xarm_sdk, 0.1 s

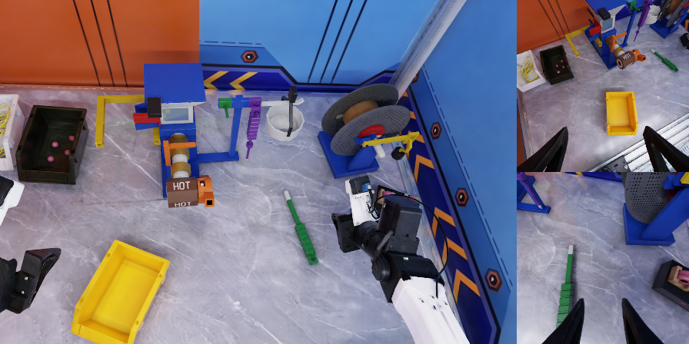R 322 -320 109, 72 10 -68, 18 -98 5, 43. L 197 220 340, 62 -29 -73, -43 -90 0, 86. Camera 6 2 847, 50 -16 -85, -9 -99 14
right.set_servo_cartesian([321.8, -319.6, 109.3, 175.5, -46.6, 13.9])
right.set_gripper_position(386)
left.set_servo_cartesian([197.3, 219.8, 339.8, 179.7, -43.2, -24.9])
left.set_gripper_position(774)

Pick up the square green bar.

right.set_servo_cartesian([304.9, -291.8, 86.2, 177.7, -46.2, 12.7])
right.set_gripper_position(394)
left.set_servo_cartesian([197.2, 219.8, 339.9, 179.7, -43.2, -24.9])
